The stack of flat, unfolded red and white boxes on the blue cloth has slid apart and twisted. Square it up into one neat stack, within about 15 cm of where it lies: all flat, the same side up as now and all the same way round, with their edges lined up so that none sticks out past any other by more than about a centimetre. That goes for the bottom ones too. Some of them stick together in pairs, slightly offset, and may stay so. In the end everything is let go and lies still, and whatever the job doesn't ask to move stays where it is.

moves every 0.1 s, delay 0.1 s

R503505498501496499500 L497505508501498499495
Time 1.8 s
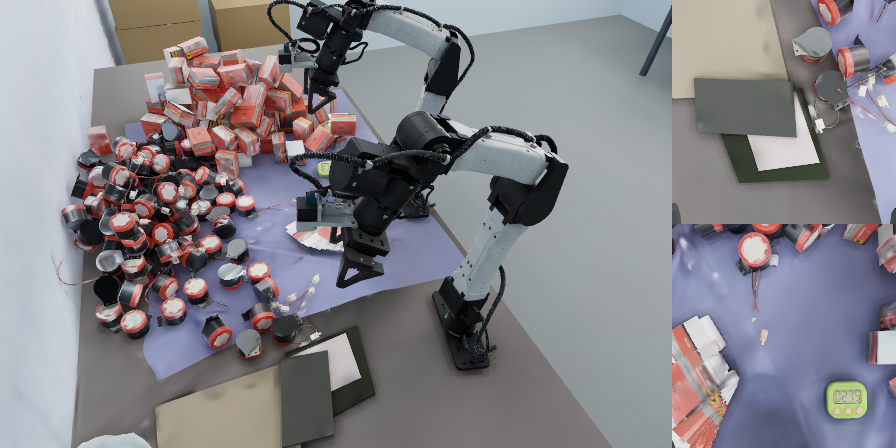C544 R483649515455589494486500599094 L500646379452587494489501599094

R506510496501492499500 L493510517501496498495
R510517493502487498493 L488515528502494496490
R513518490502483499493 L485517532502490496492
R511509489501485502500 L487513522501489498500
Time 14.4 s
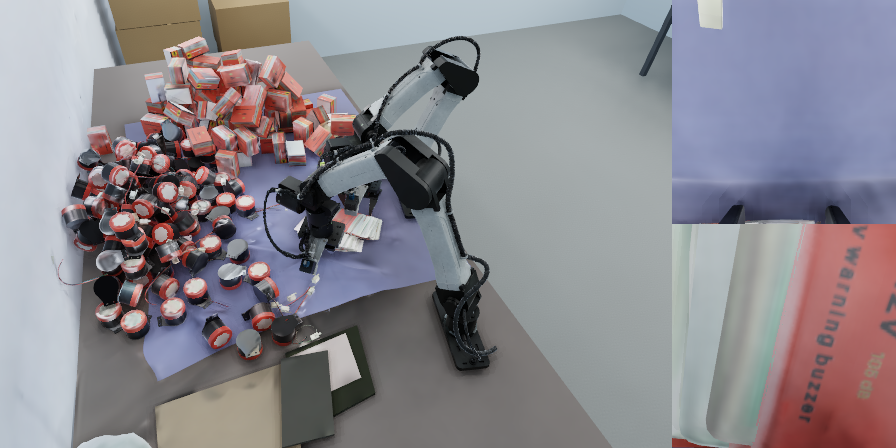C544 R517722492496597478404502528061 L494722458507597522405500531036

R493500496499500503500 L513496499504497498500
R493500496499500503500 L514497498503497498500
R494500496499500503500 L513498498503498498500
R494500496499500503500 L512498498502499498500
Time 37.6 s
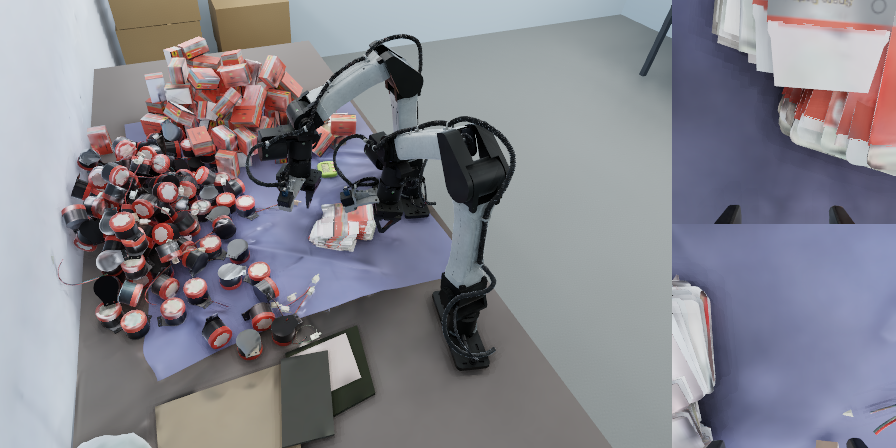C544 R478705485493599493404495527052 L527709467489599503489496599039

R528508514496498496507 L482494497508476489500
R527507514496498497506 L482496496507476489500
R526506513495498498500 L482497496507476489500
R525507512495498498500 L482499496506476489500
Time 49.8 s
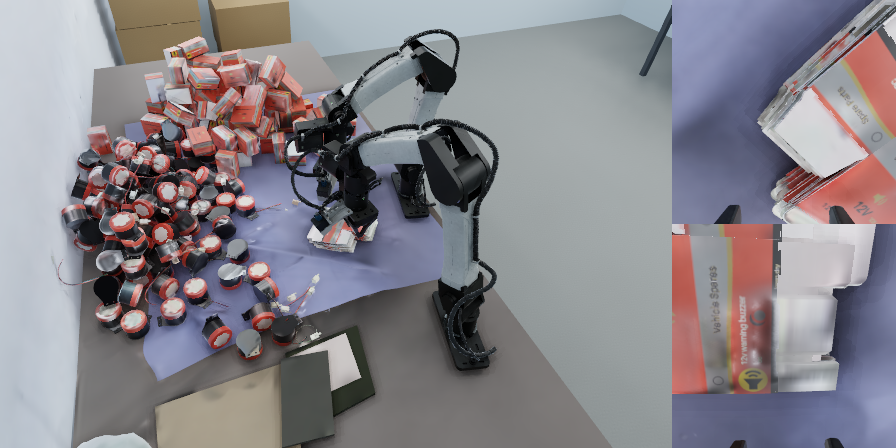C544 R498707494499599490404502526028 L514708463499600507455494589039

R478505492505502500485 L516498512497524513500
R479505493505502500490 L515497513498524513500
R478506492505502500488 L515497514498524513500
R478506493505501500493 L515497515498524513500
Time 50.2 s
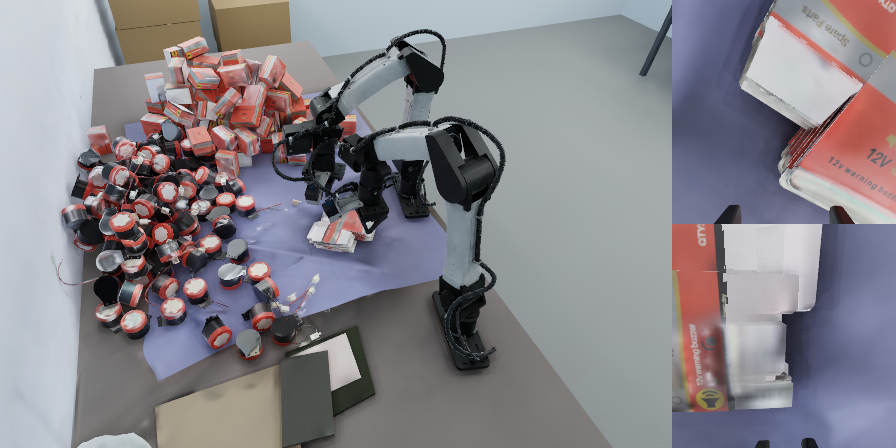C544 R491707492499600493404501526009 L521708466494600503478495597039

R477508492504501500500 L514497517499524513500
R477511492504501500500 L513498518500524513500
R479515492504501501500 L511502519501524514500
R480519492504501502500 L509505521502524514500
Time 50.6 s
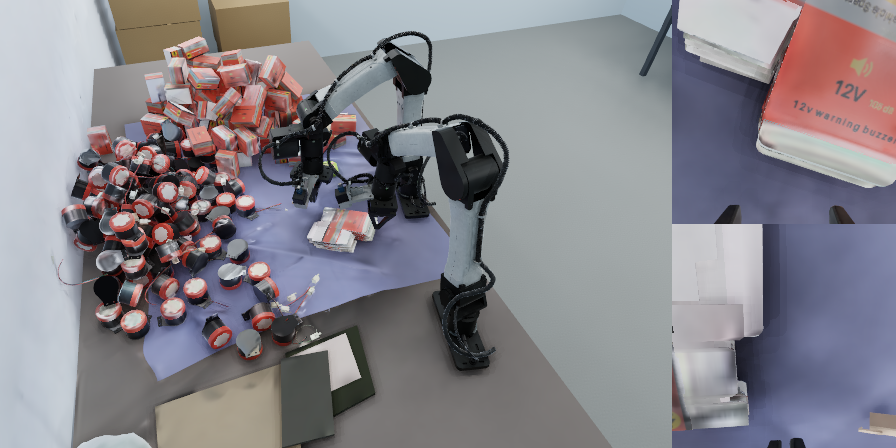C544 R485709490500600496404501526004 L527709471487599502502498600039

R485522492504501502500 L507511518502524514500
R486523492503502503500 L504515515502523513500
R489518493502502503500 L500512511503517510500
R493518493501501503500 L498512508503510507500
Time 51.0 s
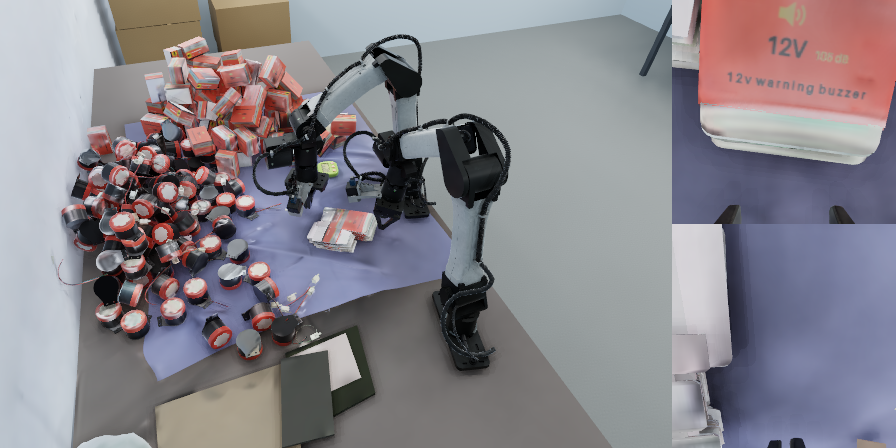C544 R481713489499600498404499526004 L531713473482598504524501597039

R497519494 L498511507503505505500
R500521495 L499512505503502504500
R504522497502501498500 L500514503501502504500
R504522497502501498500 L500515503501502504500
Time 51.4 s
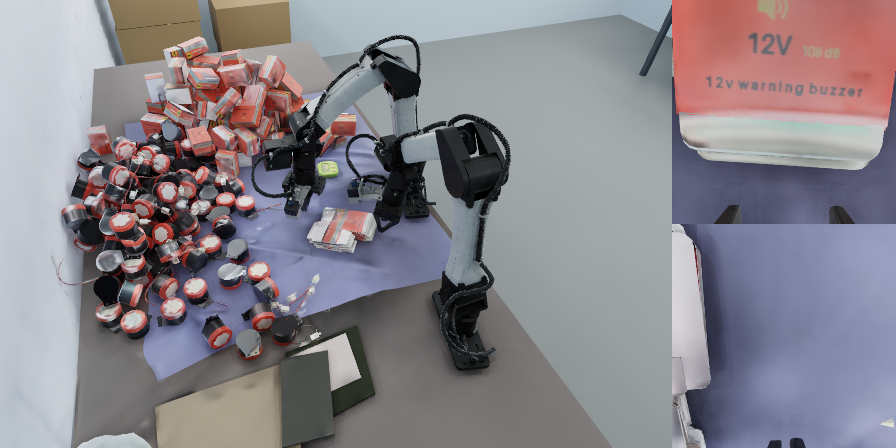C544 R480715488497600498404497526004 L531715474481598506526499597039

R505521498502501498500 L500515502500502503500
R507520498502501497500 L501516500499502503500
R508519499502501497500 L501515499499502503500
R508519499502501497500 L502515498498502503500
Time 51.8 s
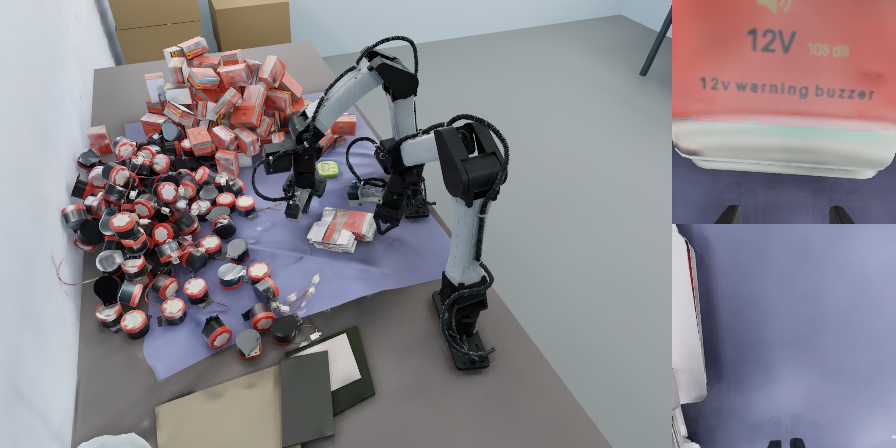C544 R480717489498600498404498526004 L531717473481598505526500597039

R508517499502501497500 L501512499499502503500
R507516498502501498500 L501510501499502503500
R506514498502501498500 L500509501500502503500
R506514498 L500509501500502503500
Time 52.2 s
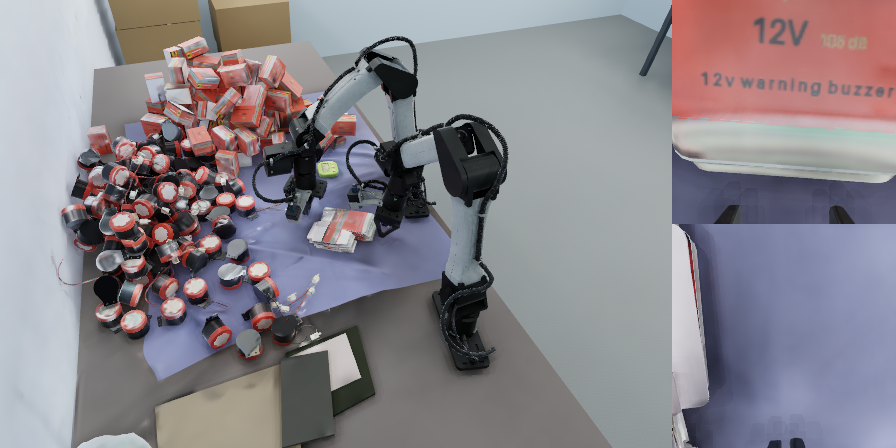C544 R481718489499600499404499526004 L531718472482598504526501597039

R505513498 L500509501500502503500
R505513498 L501508501500501503500
R505512499 L500507501500501503500
R502507499 L499504502
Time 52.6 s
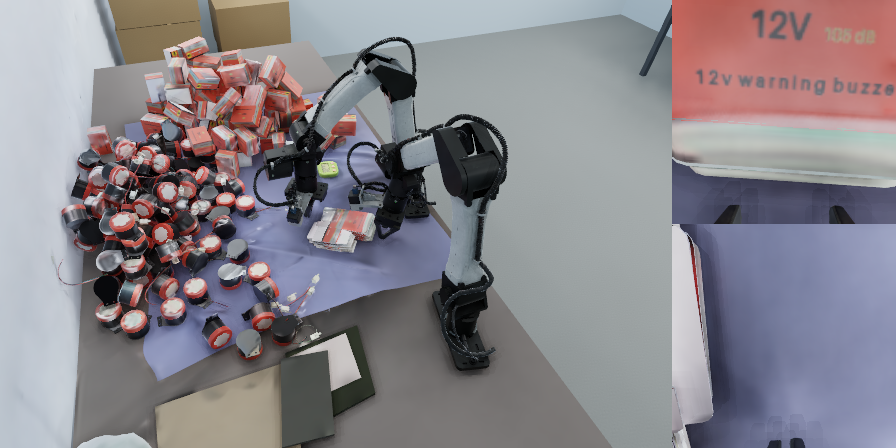C544 R482720488501600500404501527004 L532720472481598504527501596039

R500503500 L498501502
hold
hold
hold
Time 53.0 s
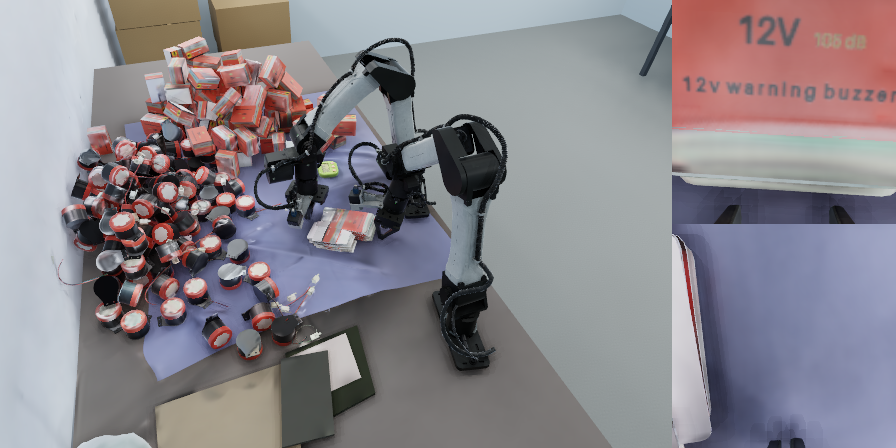C544 R482721488500600500404500527004 L531720473479598505527501596039

hold
hold
R501500500500500500511 L499501500
R501500500500500500511 L498501501
R501500499500500500519 L496501501
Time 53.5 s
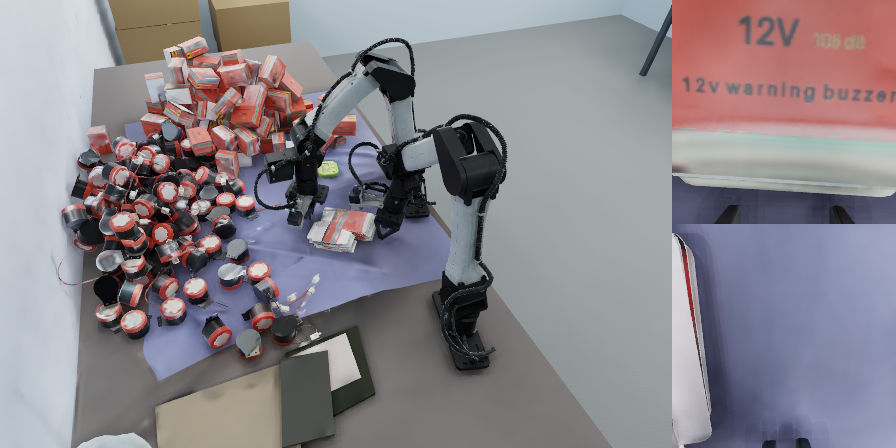C544 R483721488500600500404500527014 L531721473479598505527501596039

R501499499500500500513 L494500502
R501499499500500500520 L493499503
R501500500500500500514 L492499504
R501500500500500500520 L491498506
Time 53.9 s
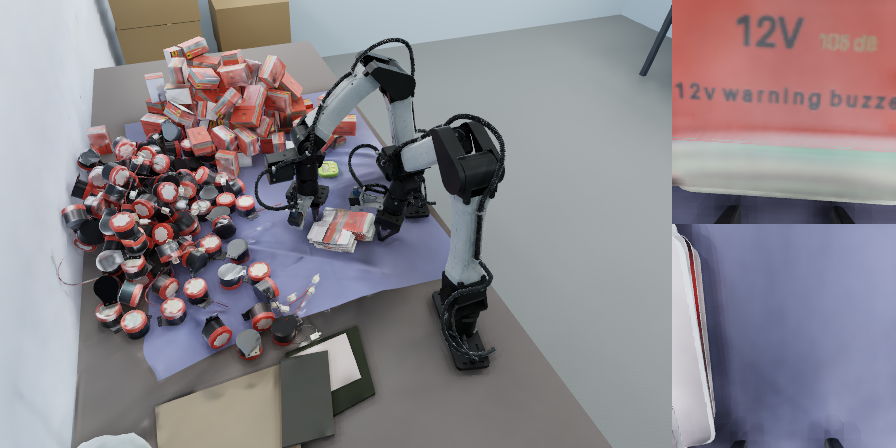C544 R483721488500600500404500527040 L531722473479598503528503596039

R502500500500500500513 L490497506
R502500500499500500507 L490497506
R502500500 L491497505
R502499499 L492497504
